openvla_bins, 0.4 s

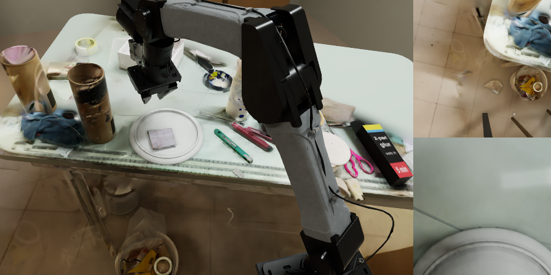R -131 -98 701, -23 47 86, 84 -35 41, 38. L -439 -83 321, -19 21 96, 97 -10 21, 92. Camera 555, 11 -64 -76

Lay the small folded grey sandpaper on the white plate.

163 150 113 123 127 117 103 128 128 128 128 128 128 255
